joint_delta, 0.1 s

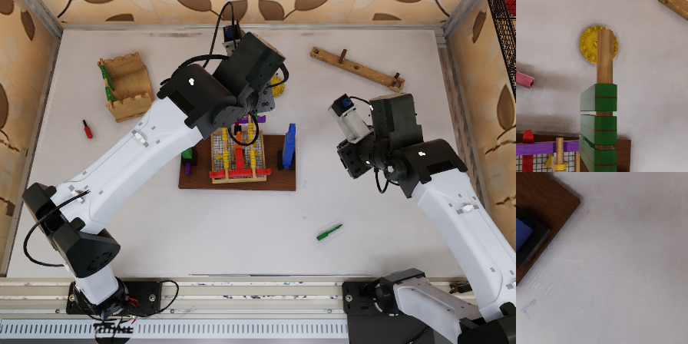R joints 15 73 58 -44 -7 -18, 302 -201 171, 46 26 -85, 57 -82 6, 21. L joints -46 111 116 -60 -18 -47, 377 -5 263, 60 -17 -78, 4 -97 25, 8. Camera 7 -18 856, 33 0 -94, 0 -100 0

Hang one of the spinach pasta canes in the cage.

R500500500500500500501 L464514489480469458492
